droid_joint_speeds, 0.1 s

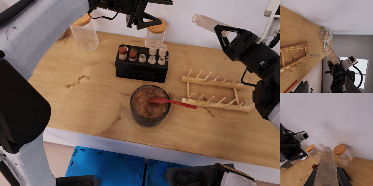R joints -25 70 38 30 -52 29, 368 -249 289, 88 47 -1, 40 -76 -50, 29. L joints -21 120 116 -35 62 -55, 430 -98 299, 3 -95 -30, 0 -30 95, 53. Camera 52 0 556, 46 -7 -89, -7 -100 4

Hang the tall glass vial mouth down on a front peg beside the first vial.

[-0.04, -0.05, 0.26, -0.94, 0.50, -0.44, 0.75, -0.04, 0.04, 0.00, -0.07, -0.29, 0.76, 0.42]
